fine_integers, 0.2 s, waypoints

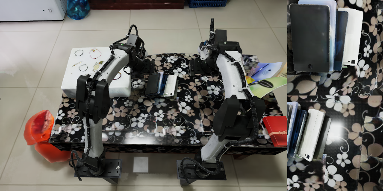R 389 -224 210, 37 16 -92, 9 -99 -14, 76. L 422 3 155, 17 -53 -83, -12 -85 51, 78. Camera -146 3 852, 54 3 -84, 2 -100 -2
38858,-22380,21018,-29300,-859,-5661,7640,42193,302,15509,25772,-885,2624,7834

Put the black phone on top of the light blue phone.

38867,-22377,21008,-29308,-873,-5653,7744,42102,419,15329,25734,-772,2266,7810
